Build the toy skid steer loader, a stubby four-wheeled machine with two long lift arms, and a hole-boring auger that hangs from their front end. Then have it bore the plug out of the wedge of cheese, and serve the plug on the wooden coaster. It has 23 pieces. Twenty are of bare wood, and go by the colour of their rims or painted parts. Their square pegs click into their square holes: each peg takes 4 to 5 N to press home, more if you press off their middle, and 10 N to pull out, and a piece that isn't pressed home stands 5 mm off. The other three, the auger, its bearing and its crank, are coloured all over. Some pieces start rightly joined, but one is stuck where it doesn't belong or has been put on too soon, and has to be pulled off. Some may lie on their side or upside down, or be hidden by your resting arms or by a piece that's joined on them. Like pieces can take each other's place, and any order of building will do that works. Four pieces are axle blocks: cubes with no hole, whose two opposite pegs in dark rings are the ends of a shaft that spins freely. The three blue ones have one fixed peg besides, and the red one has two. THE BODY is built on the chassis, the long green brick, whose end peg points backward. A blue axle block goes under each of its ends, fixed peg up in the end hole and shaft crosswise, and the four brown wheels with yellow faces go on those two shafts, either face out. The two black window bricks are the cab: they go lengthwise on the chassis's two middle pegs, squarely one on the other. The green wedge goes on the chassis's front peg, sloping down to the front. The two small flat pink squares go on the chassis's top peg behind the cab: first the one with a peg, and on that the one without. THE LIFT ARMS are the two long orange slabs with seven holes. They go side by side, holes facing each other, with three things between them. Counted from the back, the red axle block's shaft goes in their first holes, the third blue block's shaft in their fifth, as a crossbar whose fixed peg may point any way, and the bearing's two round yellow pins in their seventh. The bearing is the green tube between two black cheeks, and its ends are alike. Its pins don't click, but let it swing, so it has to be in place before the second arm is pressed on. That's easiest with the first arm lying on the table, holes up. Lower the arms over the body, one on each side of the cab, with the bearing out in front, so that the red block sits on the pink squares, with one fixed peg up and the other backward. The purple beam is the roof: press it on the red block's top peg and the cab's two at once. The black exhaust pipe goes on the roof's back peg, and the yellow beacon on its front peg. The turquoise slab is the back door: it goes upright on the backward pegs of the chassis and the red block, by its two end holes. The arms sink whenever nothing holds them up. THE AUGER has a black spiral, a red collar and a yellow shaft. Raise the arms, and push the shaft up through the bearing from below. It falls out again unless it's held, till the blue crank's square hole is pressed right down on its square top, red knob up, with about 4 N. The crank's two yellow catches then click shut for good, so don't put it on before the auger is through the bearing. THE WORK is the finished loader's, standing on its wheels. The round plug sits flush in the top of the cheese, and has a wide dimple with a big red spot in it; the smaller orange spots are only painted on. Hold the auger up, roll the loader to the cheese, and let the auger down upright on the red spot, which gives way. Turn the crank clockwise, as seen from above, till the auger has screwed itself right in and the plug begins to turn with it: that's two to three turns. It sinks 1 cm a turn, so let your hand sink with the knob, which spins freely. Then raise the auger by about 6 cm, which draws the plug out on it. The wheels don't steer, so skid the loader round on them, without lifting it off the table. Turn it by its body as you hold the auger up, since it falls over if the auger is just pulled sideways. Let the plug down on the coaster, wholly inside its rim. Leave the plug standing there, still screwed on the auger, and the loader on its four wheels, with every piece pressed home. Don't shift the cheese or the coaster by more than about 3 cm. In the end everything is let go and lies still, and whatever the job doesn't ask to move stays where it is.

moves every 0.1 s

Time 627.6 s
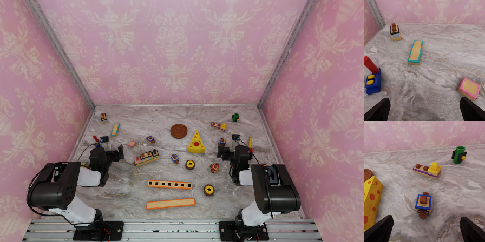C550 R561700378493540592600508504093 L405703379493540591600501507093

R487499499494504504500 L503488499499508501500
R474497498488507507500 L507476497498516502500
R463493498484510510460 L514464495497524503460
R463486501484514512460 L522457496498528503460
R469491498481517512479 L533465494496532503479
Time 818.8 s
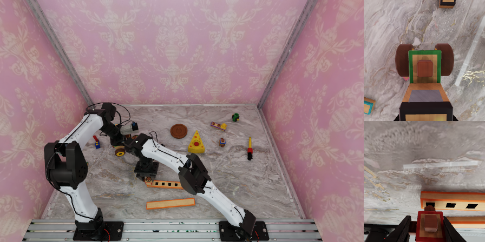C550 R459706330496596471600502493042 L427693377529595510532500405031

R502494501499516499490
R501495501499522499490
R500499501499526499490
R497502501499528500490
R494504501498529501490
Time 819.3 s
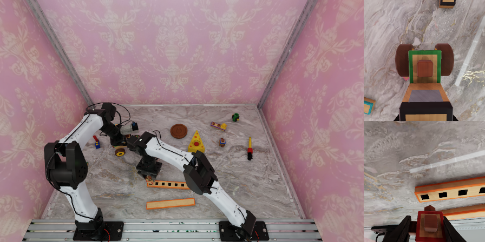C550 R461702330492596474595500469042 L427693377529595510532500405031

R493506502498530502490
R492508503499530502490
R493509503499530502490
R492509503499528503490
R492510503499526503490
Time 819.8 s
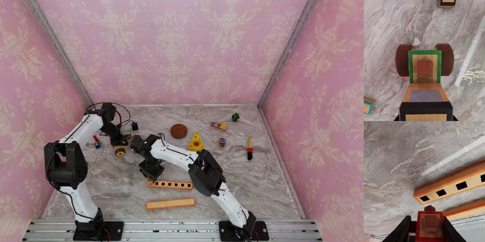C550 R461703330483596478580500441042 L427693377529595510532500405031

R492510503499522502490
R492511503499518502490
R493511503499513502490
R495511501499508501490
R496508501499505501490
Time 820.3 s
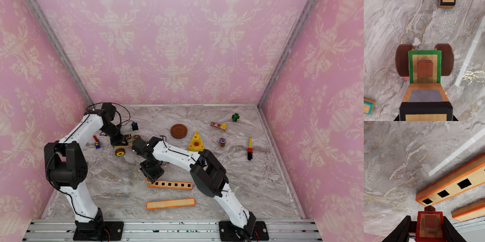C550 R460705331479596481570501428042 L427693377529595510532500405031

R497507500499503500490
R498507499
R498507499
R499507499
R500507499
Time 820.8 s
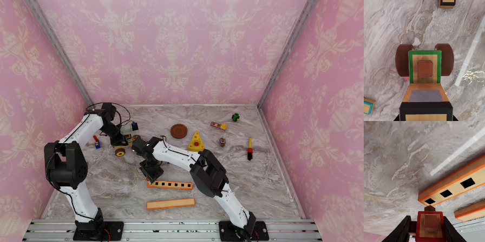C550 R460705331478596481568501427042 L427693377529595510532500405031

R500507498
R500505498
R500504498
R500504498
R500504498
R500504499
R501504499
R501504499
R500504499
R501504499
R501504500
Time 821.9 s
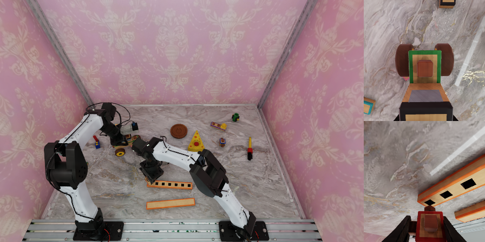C550 R460706331478596481568501427042 L427693377529595510532500405031

R501503500
hold
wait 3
R500501499
R500502497500498500490
R499502498
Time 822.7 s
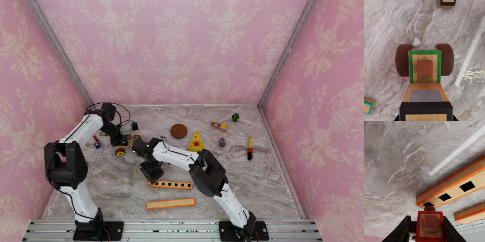C550 R460707331479596480568500427042 L427693377529595510532500405031

R499502499
R498502500
R498503501
R499503501
R499503500
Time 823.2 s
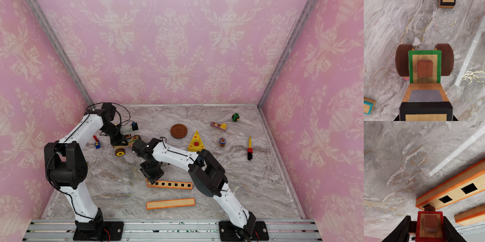C550 R460708331479596480568500427042 L427693377529595510532500405031

R499503500
R499503500
R499503501
R500503501
R500503501
R500503501
R500503501
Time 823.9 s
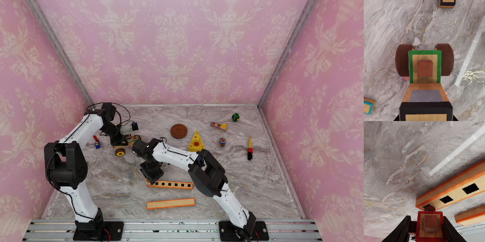C550 R460708331478595480568500427042 L427693377529595510532500405031

R501503501
R501503501
R501503501
R501503501
R501503502
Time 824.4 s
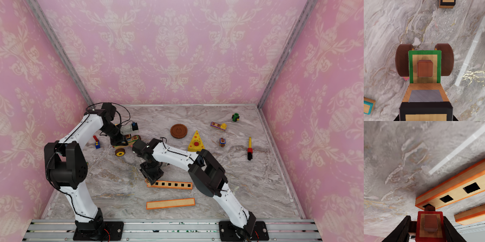C550 R459708330478595479569500427042 L427693377529595510532500405031

R501503502
R501502502
R501502502
R501499502
R501495502
R501495502
R502495502
R501495502
R501495502
R501495502
R501495502
R500495503
R500495502
R499495501
R498495500
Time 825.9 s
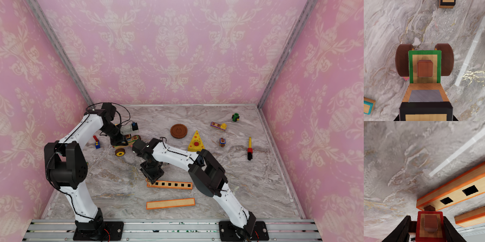C550 R460708331479596481569501428042 L427693377529595510532500405031

R497496499
R497496498
R497497498
R498497498
R498497498
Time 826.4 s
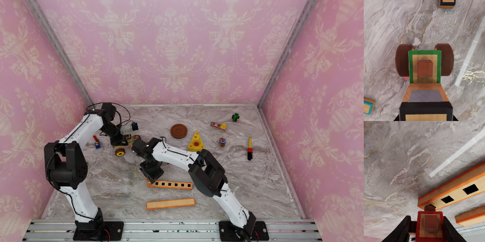C550 R460707332479596482569501428042 L427693377529595510532500405031

R498498498
R499499498
hold
hold
hold
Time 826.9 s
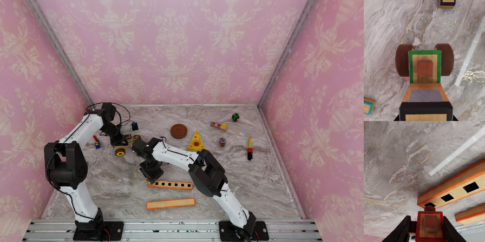C550 R459707331478596480569501428042 L427693377529595510532500405031

hold
R501500500
R501501500
R501502500
R501503500
R502504499
R502504499
R502505499
R502505499
R502505499
R502504499
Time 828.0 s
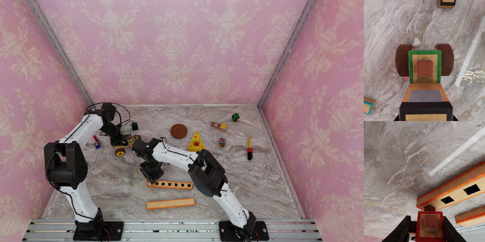C550 R460708331478596480569501428042 L427693377529595510532500405031

R502503499
R502503499
R502503499
R502502500
R502502500
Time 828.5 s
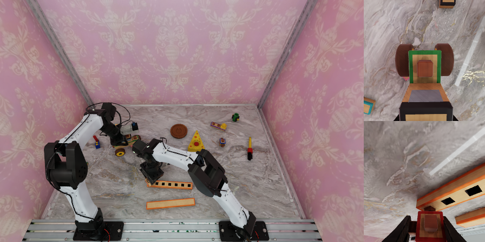C550 R459708331478595480569501428042 L427693377529595510532500405031

hold
hold
hold
hold
R502503500
R502506500
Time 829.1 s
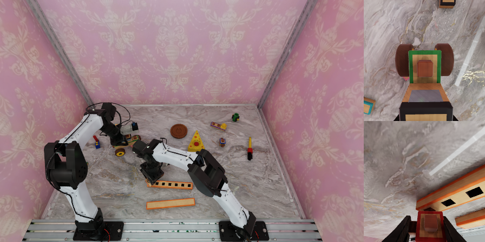C550 R460709331478596480569501428042 L427693377529595510532500405031

R503508500499501499490
R503509500
R503511499499501498490
R504513497498500497490
R503512498498500497490
